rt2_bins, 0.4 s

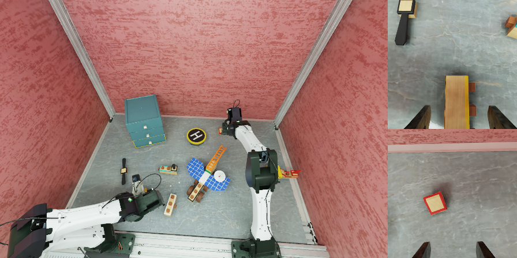R 582 -221 100, 59 2 -81, 0 -100 -2, 49. L 187 201 71, 60 20 -77, 31 -95 0, 61. Camera -78 -48 896, 63 3 -77, 6 -100 1

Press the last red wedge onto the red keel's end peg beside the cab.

0 135 134 120 124 123 153 120 128 128 128 128 128 128 88
